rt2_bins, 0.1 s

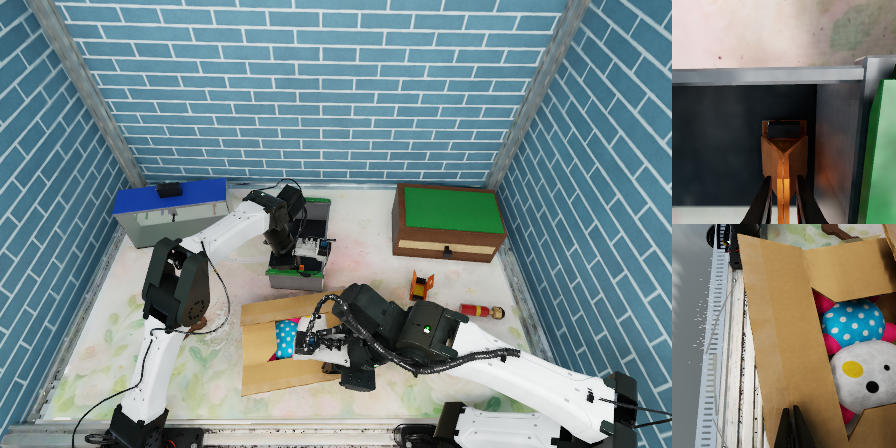R 90 -52 199, 1 57 -82, 100 -1 0, 0. L 397 34 60, -1 -25 -97, -100 7 -1, 17. Camera -132 -48 875, 64 -2 -77, -1 -100 2

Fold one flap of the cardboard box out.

0 131 127 134 128 128 129 255 128 127 133 128 128 128 210
